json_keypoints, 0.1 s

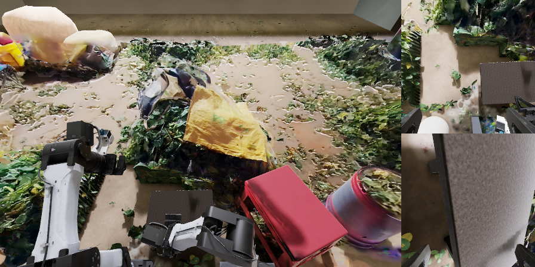R 162 71 194, 54 10 -83, 84 -1 55, 95. L 269 278 502, 45 1 -89, 0 -100 -1, 95. Camera -105 -60 1061, 70 2 -71, 2 -100 -1
{"right": {"points": [96.9, 59.4, 294.1, 114.1, 71.9, 162.8, 210.2, 70.9, 225.3]}, "left": {"points": [215.2, 276.2, 609.0, 269.0, 220.4, 500.9, 269.2, 335.0, 502.6]}}

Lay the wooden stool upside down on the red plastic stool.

{"right": {"points": [97.5, 64.0, 283.1, 120.6, 72.1, 152.4, 213.5, 76.2, 219.3]}}
